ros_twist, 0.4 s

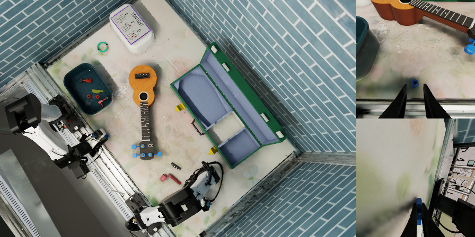R 165 -373 17, -76 -21 -62, -60 -15 79, 9. L 77 90 48, 72 0 -69, 0 -100 0, 31. Camera 307 -181 1269, 8 10 -99, 77 -64 0

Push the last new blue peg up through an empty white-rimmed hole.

right_twist: {linear: {x: -0.002, y: 0.000, z: -0.015}, angular: {x: 0.00, y: 0.00, z: 0.00}}
right_gripper: {position: 0.000}
left_twist: {linear: {x: 0.000, y: 0.000, z: 0.000}, angular: {x: 0.00, y: 0.00, z: 0.00}}
left_gripper: {position: 0.031}
